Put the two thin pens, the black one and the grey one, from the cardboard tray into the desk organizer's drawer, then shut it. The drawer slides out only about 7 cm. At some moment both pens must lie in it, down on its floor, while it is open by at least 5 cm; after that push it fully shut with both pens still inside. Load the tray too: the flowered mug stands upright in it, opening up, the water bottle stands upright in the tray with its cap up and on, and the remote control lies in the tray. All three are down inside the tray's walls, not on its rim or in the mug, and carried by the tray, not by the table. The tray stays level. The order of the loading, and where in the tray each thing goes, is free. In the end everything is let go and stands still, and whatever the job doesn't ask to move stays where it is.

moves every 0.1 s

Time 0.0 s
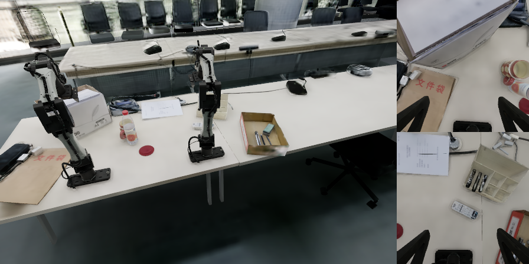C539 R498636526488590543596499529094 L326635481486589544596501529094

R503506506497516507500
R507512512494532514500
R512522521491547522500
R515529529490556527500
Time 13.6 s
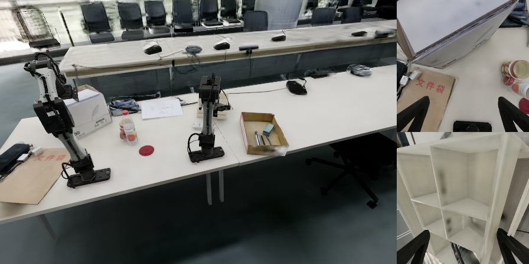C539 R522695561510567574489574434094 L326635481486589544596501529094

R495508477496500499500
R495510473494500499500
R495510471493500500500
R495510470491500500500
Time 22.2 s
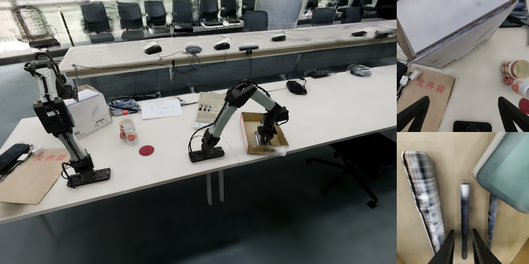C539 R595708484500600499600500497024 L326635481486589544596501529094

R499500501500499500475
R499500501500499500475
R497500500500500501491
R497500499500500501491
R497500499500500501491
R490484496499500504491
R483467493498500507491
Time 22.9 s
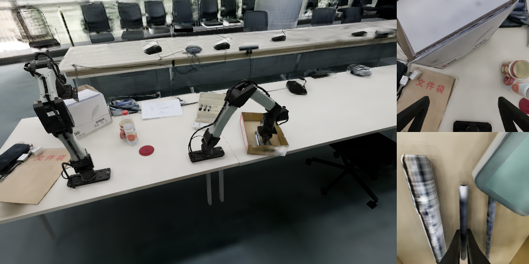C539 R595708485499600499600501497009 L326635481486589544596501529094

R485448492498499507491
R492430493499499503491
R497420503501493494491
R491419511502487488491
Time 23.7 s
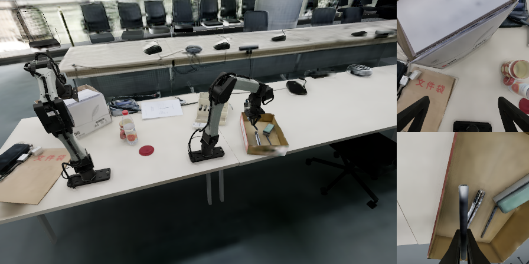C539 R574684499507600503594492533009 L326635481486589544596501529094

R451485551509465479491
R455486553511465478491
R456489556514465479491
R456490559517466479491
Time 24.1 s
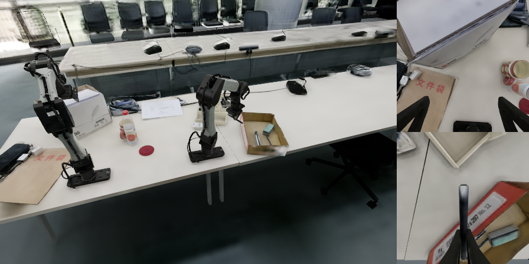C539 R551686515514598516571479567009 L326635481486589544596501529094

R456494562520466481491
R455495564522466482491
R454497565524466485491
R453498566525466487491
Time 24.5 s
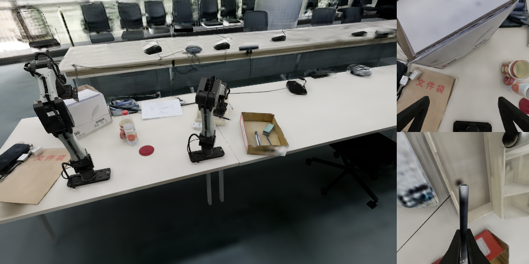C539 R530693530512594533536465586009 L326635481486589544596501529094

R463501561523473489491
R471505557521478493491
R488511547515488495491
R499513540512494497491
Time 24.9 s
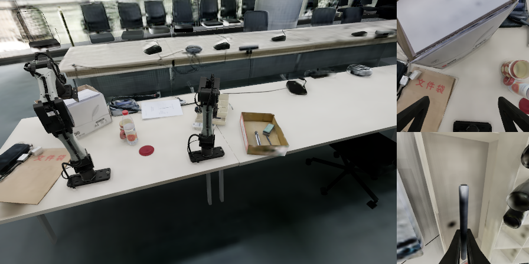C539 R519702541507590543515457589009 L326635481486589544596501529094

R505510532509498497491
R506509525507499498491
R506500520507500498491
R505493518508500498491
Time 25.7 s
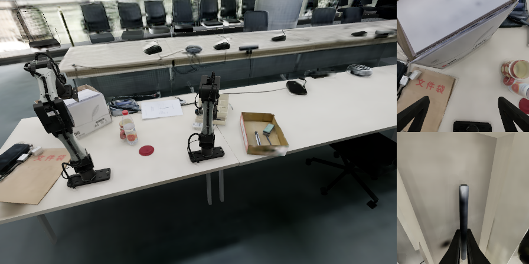C539 R520707545507589545513455588009 L326635481486589544596501529094

R505491511505500498491
R504492509504500499491
R504494506
R503494505
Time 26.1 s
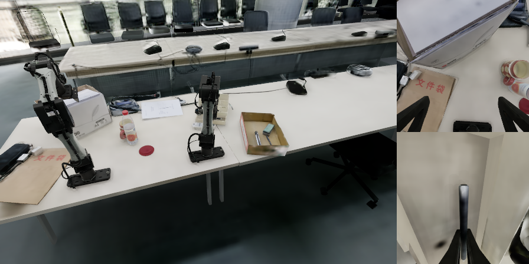C539 R520706547507588547512452587009 L326635481486589544596501529094

R502495504
R502495504
R502495504
R501496503
R501497502
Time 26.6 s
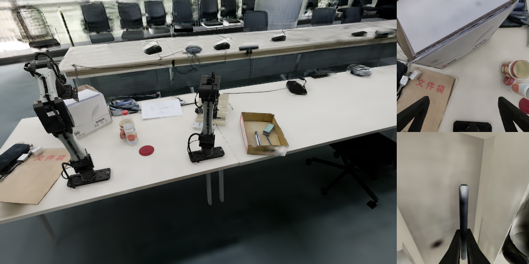C539 R520706548507587548512451587009 L326635481486589544596501529094

hold
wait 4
R500499500500500500514
R500499500500500500507
R500499500500500500505
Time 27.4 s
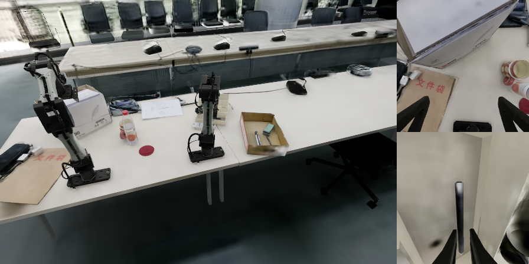C539 R520705548507587548512451586017 L326635481486589544596501529094

hold
hold
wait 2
R498493487497500500500
R496485475494500501500
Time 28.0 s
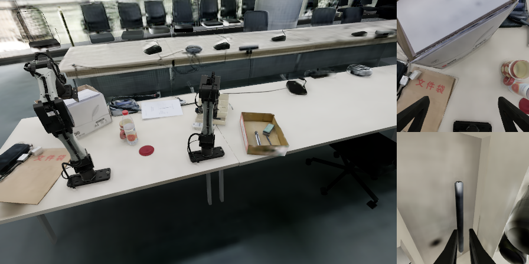C539 R520704547507587548512451586016 L326635481486589544596501529094

R496472470493500501500
R496467469492500501500
R501462473491503501500
R506460476490505502500
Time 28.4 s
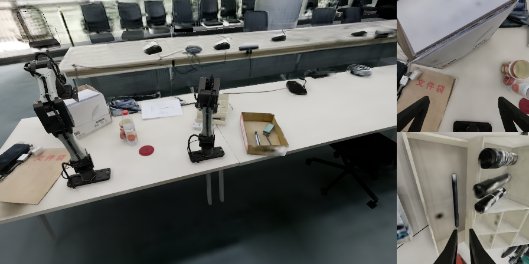C539 R520690543508587549513451586016 L326635481486589544596501529094

R528467471487513502500
R546474466485521503500
R560487458483527505500
R563494456482530507500
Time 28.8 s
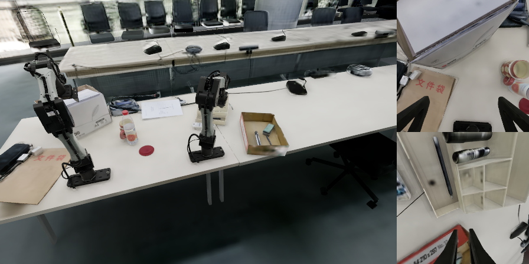C539 R537676538516589542532455583016 L326635481486589544596501529094

R562502452482531508517
R559508451481531510517
R555512445482531512510
R553512444483531512500
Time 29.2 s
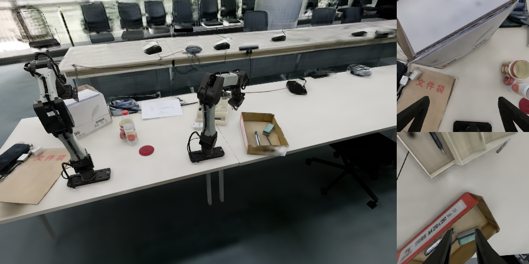C539 R560674526522594527561466571032 L326635481486589544596501529094

R550515441484531514500
R547517440485531515500
R545520439487531516500
R542522439488532517500
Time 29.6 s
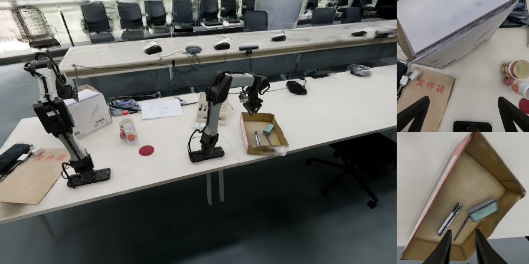C539 R581675508519597512585477548032 L326635481486589544596501529094

R541524441489531518500
R540526443491531519500
R537530448493528518500
R534533453495526516500
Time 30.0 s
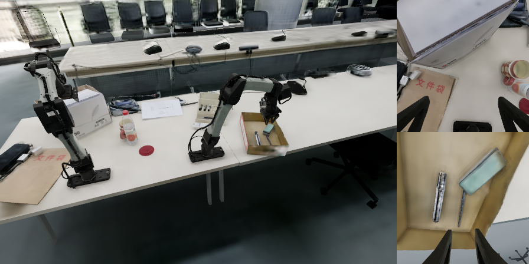C539 R601680491512599504597487519032 L326635481486589544596501529094

R520539468496519513500
R510543480497512511500
R495541490497506511500
R490538497497503510500
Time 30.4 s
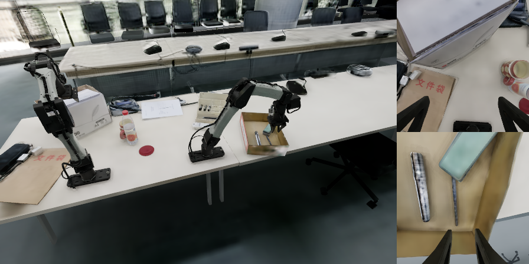C539 R607688484507600501600493507032 L326635481486589544596501529094

R488531499498502508500
R487526499498502508500
R488522499498502508500
R489520499498502507500
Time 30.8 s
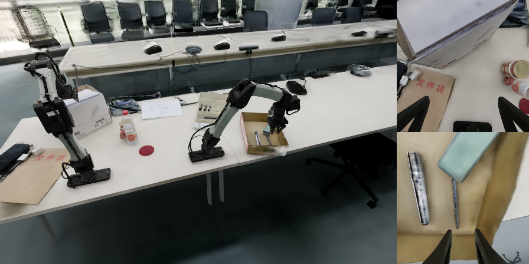C539 R607690484506600501600494507032 L326635481486589544596501529094

R488520499498502508500
R488520499498501508500
R489518499498501507500
R491512499498501505500
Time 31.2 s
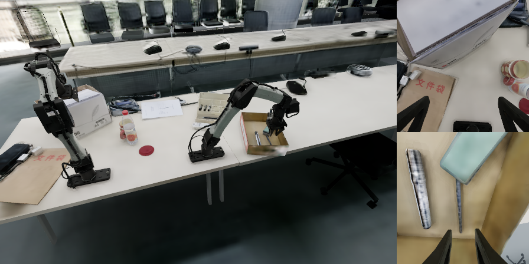C539 R605695483501600500600499505032 L326635481486589544596501529094

R494504499
R497500500
R498499500
R498499500
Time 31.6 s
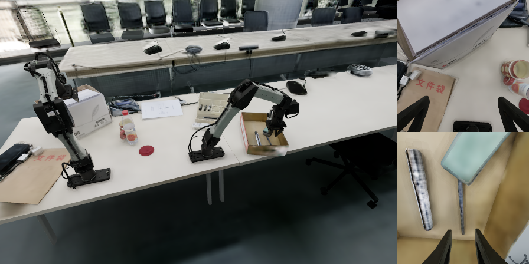C539 R605695483500600499600500504032 L326635481486589544596501529094

R498499500
R498499500
R498499500
R498499499
R498499499
R498499499
R498499499
R498499499
hold
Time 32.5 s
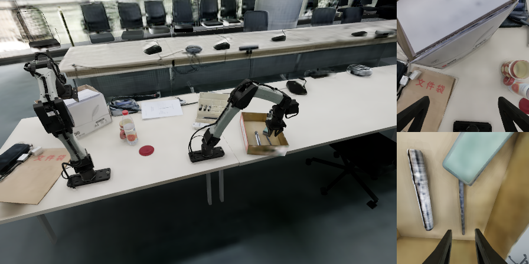C539 R604695483500600499600500505032 L326635481486589544596501529094

hold
hold
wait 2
R503511500501499498500
R507522501501499497500
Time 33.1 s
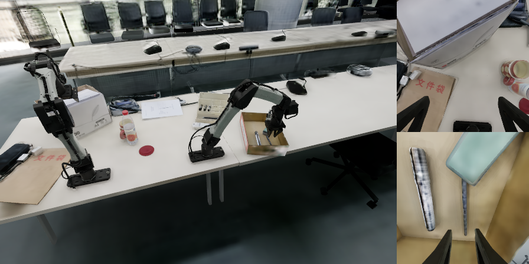C539 R603697483498600498600502505032 L326635481486589544596501529094

R508525501501499496500
R513521502502499495500
R514520503502499495500
R513521503502499495500
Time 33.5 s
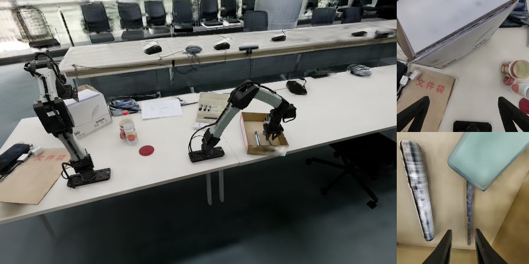C539 R602702482498600498600502505032 L326635481486589544596501529094

R510523502501499497500
R508523501
R510517502
R510512502501499497500
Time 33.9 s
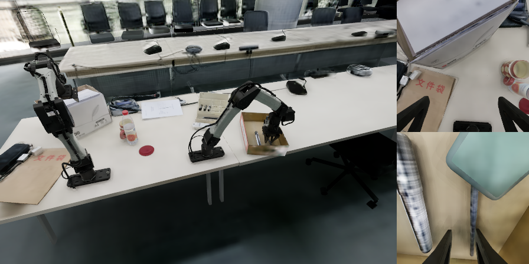C539 R601707482497600498600503505032 L326635481486589544596501529094

R512508502501499497500
R510508502
R510507502501499497500
R511506502501499497500
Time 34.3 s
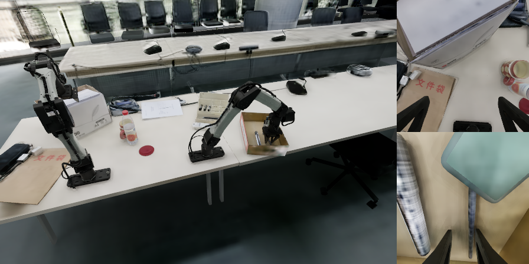C539 R602708482498600498600503505032 L326635481486589544596501529094

R510505502501499497500
R508503501
R507501501
R506501501
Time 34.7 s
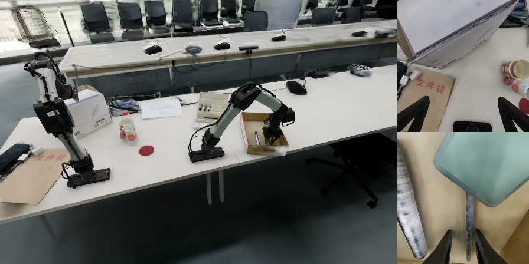C539 R602708483498600498600502505032 L326635481486589544596501529094

R505501501
R504501501
R503501500
hold
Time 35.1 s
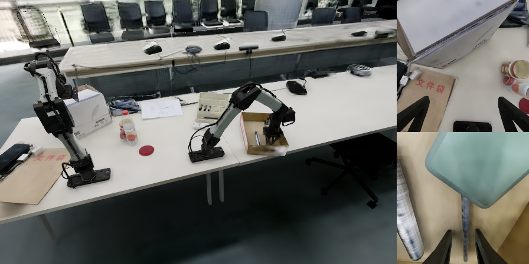C539 R603708483499600499600501506032 L326635481486589544596501529094

hold
hold
hold
R499500500500500500467
R499500500500500500467
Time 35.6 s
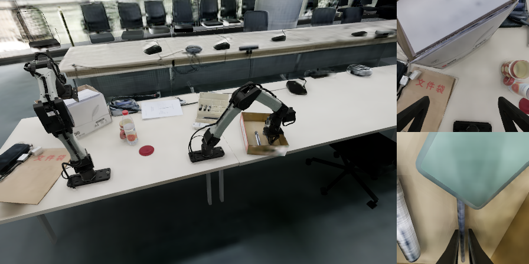C539 R605709483501600499600499506010 L326635481486589544596501529094

R497500500500500501487
R496500500500500502493
R497500500500500501493
R497500499500500501493
R490485498499501504493
R483469498498501508493
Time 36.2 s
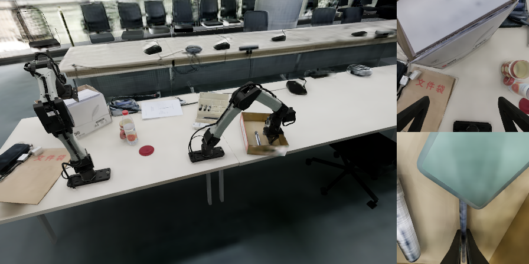C539 R604708483500600499600500506007 L326635481486589544596501529094

R484451499498500507493
R487436499499500505493
R484432506500496501493
R480429512501492498493
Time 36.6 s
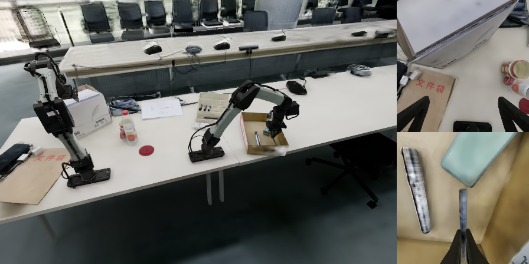C539 R605696484498600498600502507007 L326635481486589544596501529094

R461439527502482494493
R447447540503474491493
R430461545503469491493
R429473546503468491493
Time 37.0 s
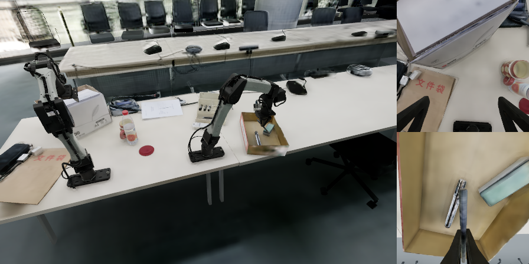C539 R588684497503600500594497533007 L326635481486589544596501529094

R433482544505469490493
R437487543506470490493
R438490544507470490493
R439491546509471490493
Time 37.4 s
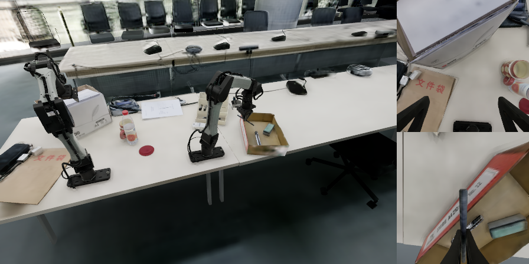C539 R565685511506600504577492563007 L326635481486589544596501529094

R439495547510471490493
R439498547511471491493
R439501547512470491493
R440503548513470492493
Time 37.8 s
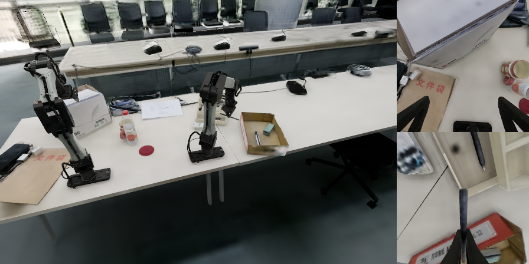C539 R542689526507599512550486586007 L326635481486589544596501529094

R441505547514471493493
R442506548514471494493
R453511542513477496493
R464517537510482497493
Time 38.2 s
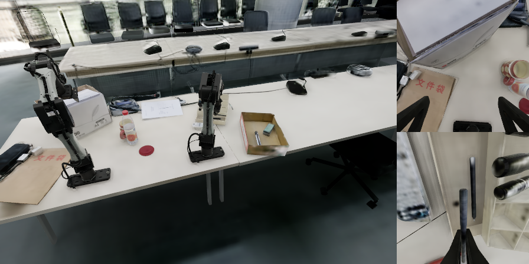C539 R523694539506597522520477595007 L326635481486589544596501529094

R481525526507490499493
R492527519505495499493
R497522511504498500493
R497518507502499500493
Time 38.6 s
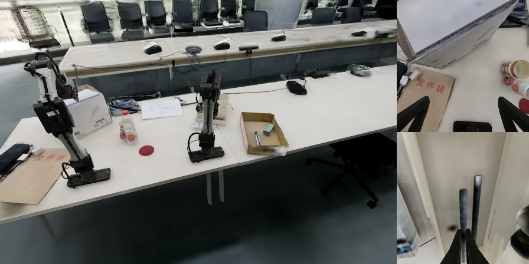C539 R520705542505597522515478596007 L326635481486589544596501529094

R497507505
R497501505503499500493
R497496504504499500493
R497496503503499500493
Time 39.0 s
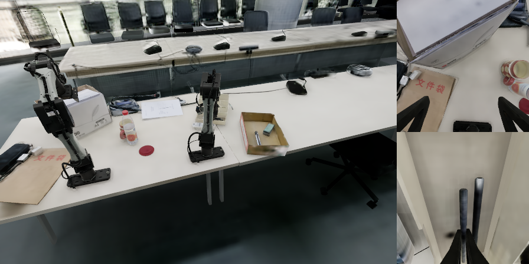C539 R521707543505597522515477596007 L326635481486589544596501529094

R497496501
R497496501
R497496501
R498495501
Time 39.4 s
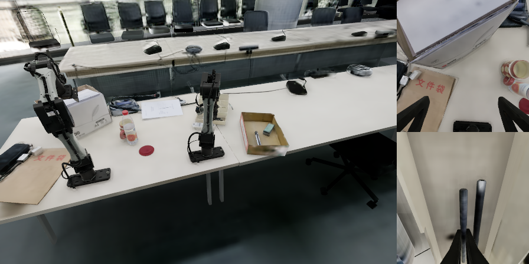C539 R520707543504597522515477596007 L326635481486589544596501529094

R499494502
R500494502
R500494502
R500495502
R499496501
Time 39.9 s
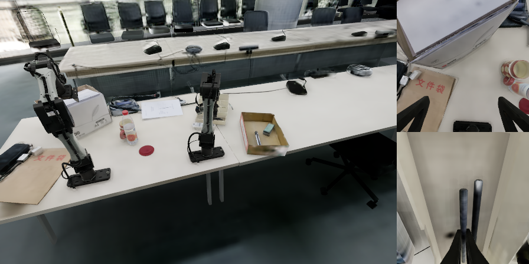C539 R520706543505597524514476596007 L326635481486589544596501529094

hold
hold
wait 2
R500500500500500500514
R500500500500500500509
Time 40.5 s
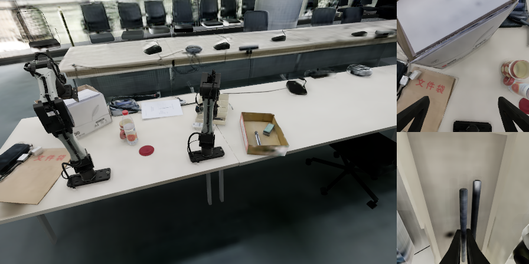C539 R520706543504597524514475596013 L326635481486589544596501529094

R500500500500500500507
hold
hold
hold
R498487491497501501500
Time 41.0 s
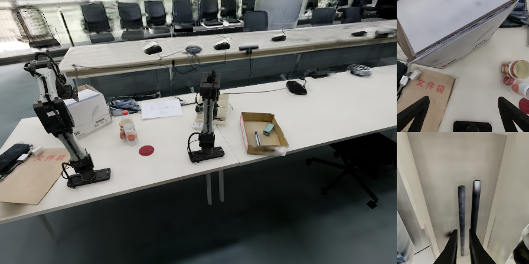C539 R520706543504597525514475596016 L326635481486589544596501529094

R496475483494501502500
R496461483496508508500
R496454486497514513500
R505465486501530524500
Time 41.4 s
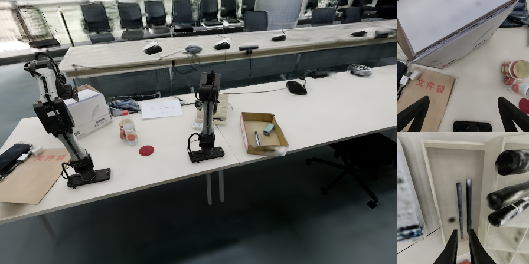C539 R518694542499596527521474594016 L326635481486589544596501529094

R515478482502543534500
R523490477506551539500
R523496476509552540500
R524496480517552537500
